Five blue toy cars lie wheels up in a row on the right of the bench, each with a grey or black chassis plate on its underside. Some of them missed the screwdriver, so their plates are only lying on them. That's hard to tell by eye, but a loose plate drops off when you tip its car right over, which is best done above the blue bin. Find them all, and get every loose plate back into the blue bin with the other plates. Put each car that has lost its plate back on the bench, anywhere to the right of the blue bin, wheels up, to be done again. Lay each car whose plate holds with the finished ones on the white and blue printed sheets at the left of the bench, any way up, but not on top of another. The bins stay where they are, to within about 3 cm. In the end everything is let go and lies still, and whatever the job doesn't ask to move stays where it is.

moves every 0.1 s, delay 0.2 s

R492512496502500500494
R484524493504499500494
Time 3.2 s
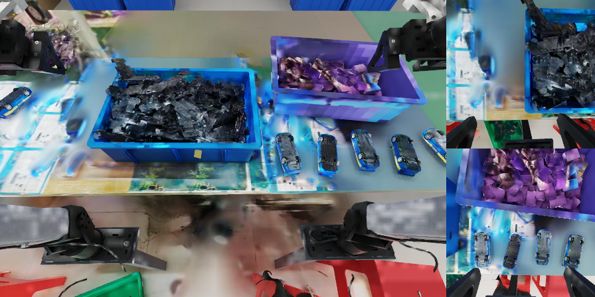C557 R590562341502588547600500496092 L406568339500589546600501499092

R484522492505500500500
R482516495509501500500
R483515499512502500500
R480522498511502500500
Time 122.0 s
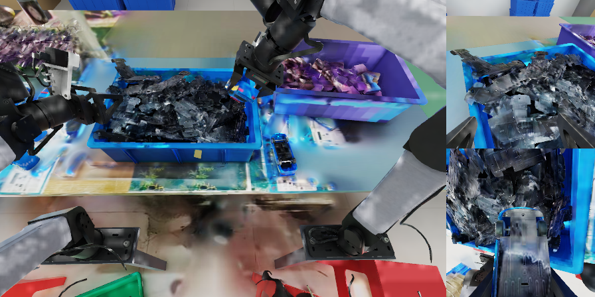C557 R513583344457590505587543477050 L428592352546535581588488454091

R472499505473508513490 L531492495515519503500
R472498506473508513490 L531493495515519503500
R475499505472508513490 L530495495514519503500
R476499505472508513490 L530496495514519503500
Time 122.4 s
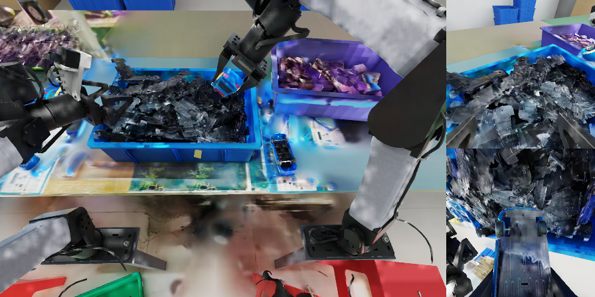C557 R505581346445583489579547460050 L437589351557529577581495441091

R478500505472508513490 L530497494513519503500
R479500505472507514490 L530497494514519503500
R479500506472507514490 L529497493514519503500
R479499507471508515490 L529498493514519502500
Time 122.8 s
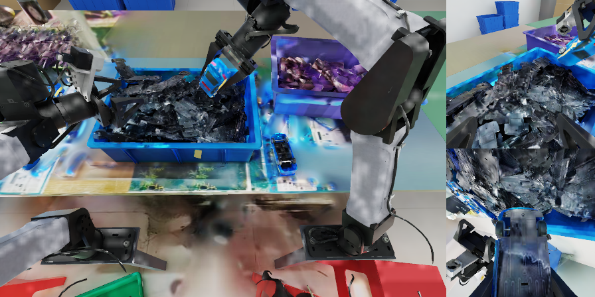C557 R498579346435571474570544444050 L445587351568524570571503430091

R478498508471508515490 L528498493513518502500
R478497510473508515490 L527498492512518502500
R483501512480506512490 L520499493511514501500
R483505513482505512490 L516497494510512501500
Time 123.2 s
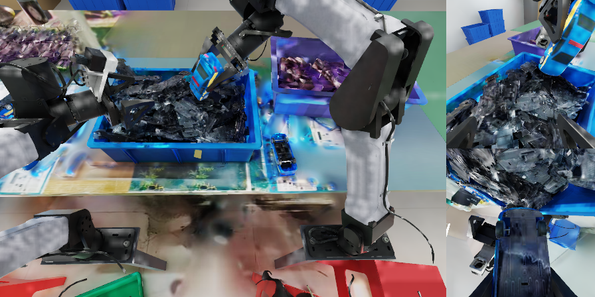C557 R493577345425555463560535428050 L453587350577520561561510421091

R484508514482505511490 L515497495510511501500
R485509514483505511490 L515498494509511501500
R488507514487504509490 L512498495508510501500
R489504513489503509490 L511497495508509500500
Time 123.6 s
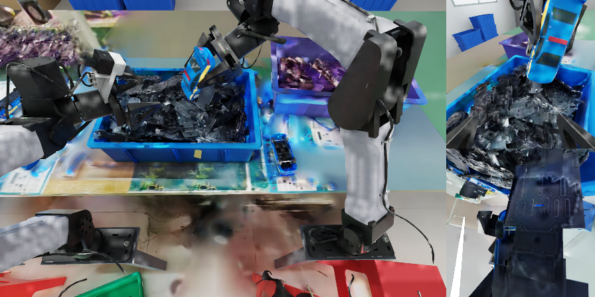C557 R489576346419541459553526420050 L458586349581518556554514417091

R489500512490503510490 L512496495509510500500
R488502510489503510490 L513495495509510500500
R489500509489503510490 L513495495509510500500
R492493508495502510490 L510495496508509500500
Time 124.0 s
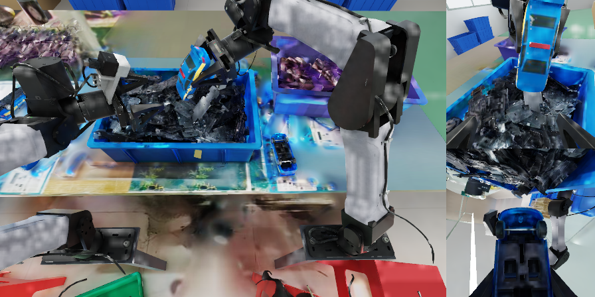C557 R486578347415532458549517414050 L460586349583518553550517415091

R495485506500501510490 L508495497507508500500
R498482504503500509490 L506495497507506500500
R500485502504499508490 L505494497507506500500
R500490502503499507490 L505493498507506500500
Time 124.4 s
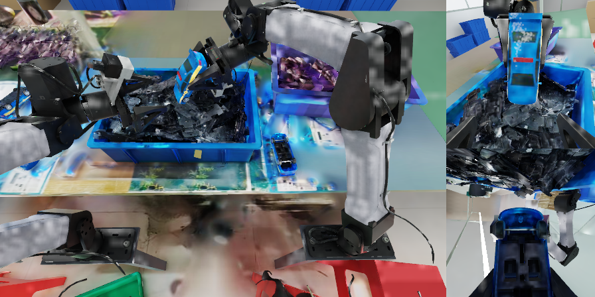C557 R484581349413526459545510411050 L462587348585517550547518414091

R500493502503499506490 L505493498507506500500
R501493502503499506490 L505493498506505499500
R501494502503499505490 L505494498506505499500
R501494502503499505490 L505494498506505499500
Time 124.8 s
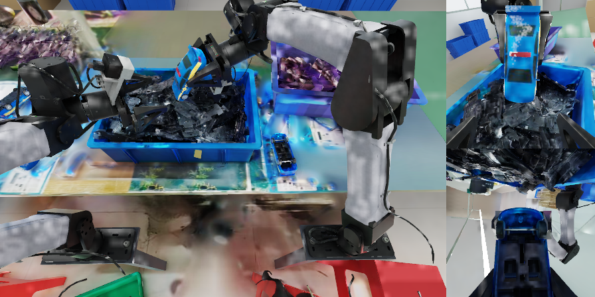C557 R483579349412524459545511411050 L462587348585517550547519414091

R501494501503499505490 L505495497505505499500
R501494501503499505490 L504495497505505499500
R501494501503499505490 L504495498505505499500
R501494502503499505490 L504495497505505499500
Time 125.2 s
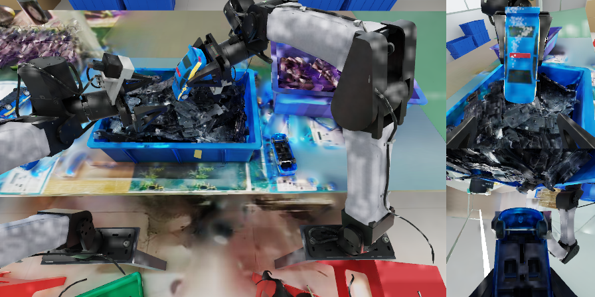C557 R483579349412524459545511411050 L462586348585517550547520414091

R501494502503499505490 L504495497505505499500
R501495501503499505490 L504495498505505499500
R500495501503499505490 L504495498505505499500
R500496501503499504490 L504495498505505499500
R501496501503500504490 L504495497505505499500
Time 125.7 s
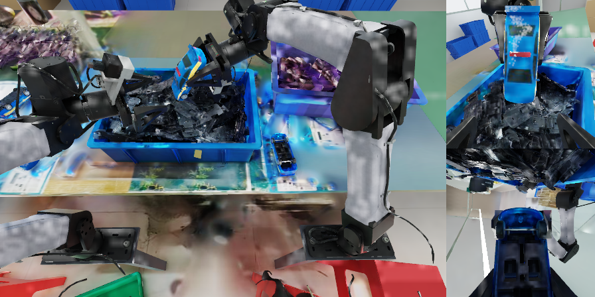C557 R483579349412523459545512411050 L462586348585517550547520414091

R501496501502500504490 L504495497505505499500
R501496501502500504490 L504496498505504499500
R500495501503499504490 L503497498504504500500
R500495501503499504490 L503497498504504500500
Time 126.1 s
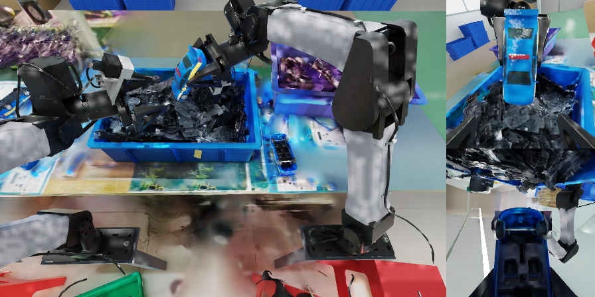C557 R483579349412523459545512411050 L463586348586516549546520413091

R501495500503499503490 L503498498503504500500
R501495501502499503490 L503498498503503500500
R501495501502499503490 L503498499503503500500
R513498496508498498490 L503498499503503500500
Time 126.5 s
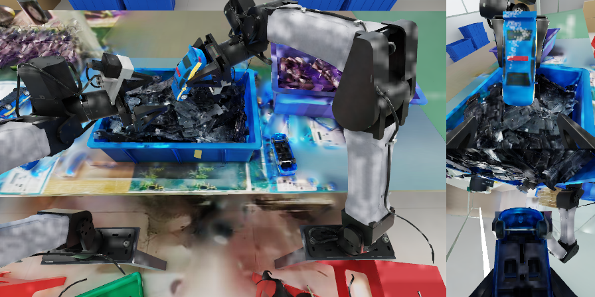C557 R483579349412523459545512411050 L463586348586516549545521413091

R526501492514497493490 L502498499503503500500
R537505488519496487490 L503498499503503500500
R545512487521497483490 L503498499503503500500
R549515485522496481490 L503498499503503500500
R549513483523495480490 L503498499503503500500
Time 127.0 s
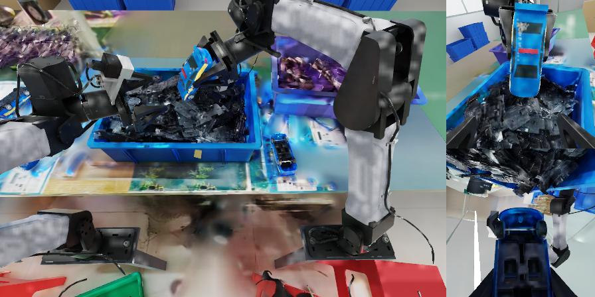C557 R489578347415533460548519414050 L463586348586516549545521413091

R550516482522494479490 L503498499503503500500
R550521483521495478490 L502498499503503500500
R550524485520495478490 L502497499503502500500
R550524487520495478490 L501497499
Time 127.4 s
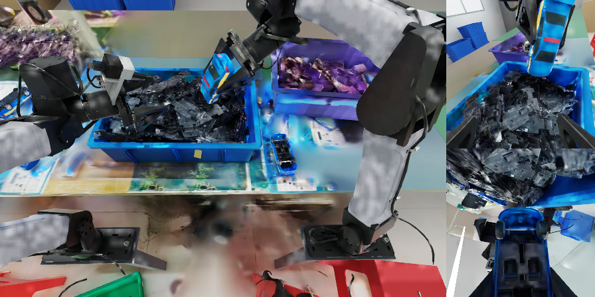C557 R501578342423555467554529421050 L463586348586516548544521413091

R550522489521495478490 L500497499
R550521490521495477490 L500497499
R551521491521495477490 L500498500
R551521492522495477490 L500498500
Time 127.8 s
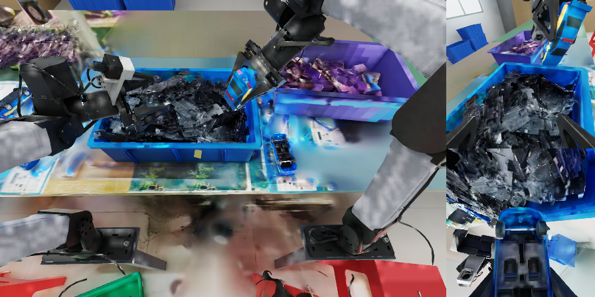C557 R514580337436573477563533429050 L463586348587515547544522413091

R552522495522495477490 L500498500
R552521499522495477490 L500498500
R551521504523496477490 L500498500
R551521507524496477490
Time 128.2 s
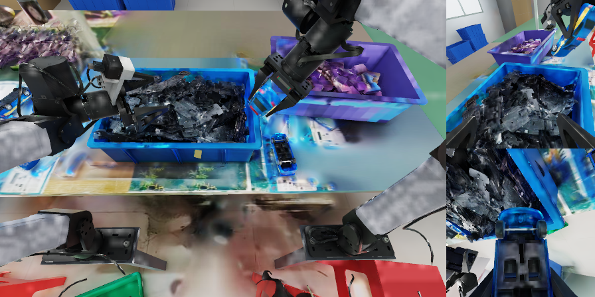C557 R527583330452587490572532438050 L463586348587515547543522413091

R551520509525495477490
R551518512526495477490
R550517514526495477490
R550516515526495476490
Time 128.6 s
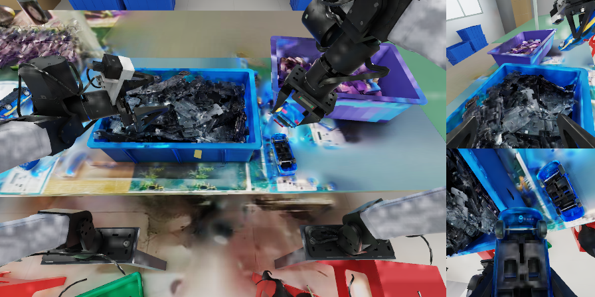C557 R541586326468595505579529447050 L464585348587515547543523413091

R550514516526496476490
R551513516526496476490
R551511516526496476490
R551510517527496476490
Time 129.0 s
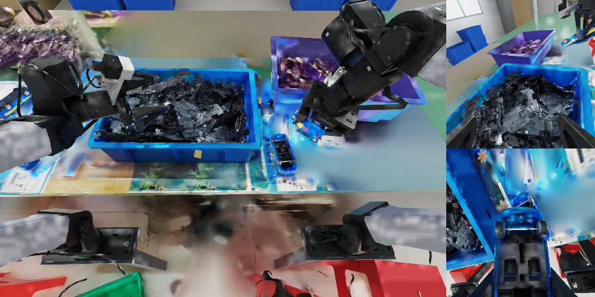C557 R553591323485596523586524456050 L464585348587515547543523413091

R551508517527496475490
R551507517527496475490
R546513519525497476490
R541521521523497478490
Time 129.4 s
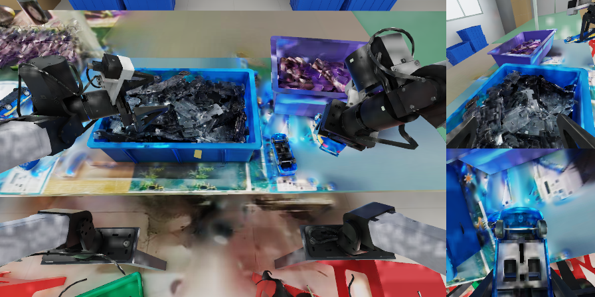C557 R566595321500590543592517464050 L464585348587515547543523413091

R534522523520497480490
R525524525517498484490
R518524528515499487490
R514526527513500489490
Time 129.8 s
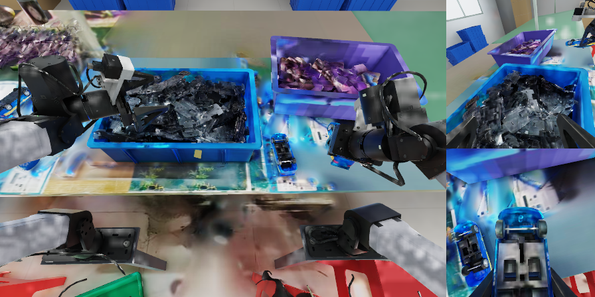C557 R576606320511582555595508469050 L464585348587515547543523413091

R512526526513501491490
R511523524513501492490
R511519523512502493490
R511513522511503493490
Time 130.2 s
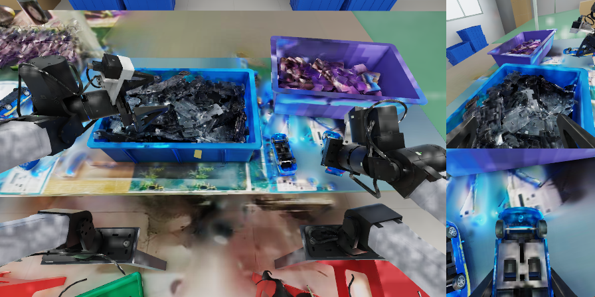C557 R578618321514579560596504472050 L464585348587515547543523413091

R511509521511503494490
R510506519510503494490
R510504517509503494490
R510502515509503494490
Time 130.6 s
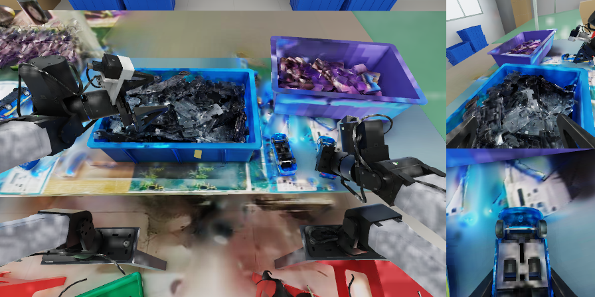C557 R578626323514577562596504473050 L464585348587515547543523413091

R510502514508503494490
R510502512508503494490
R510500512507503494490
R510500511507503494490
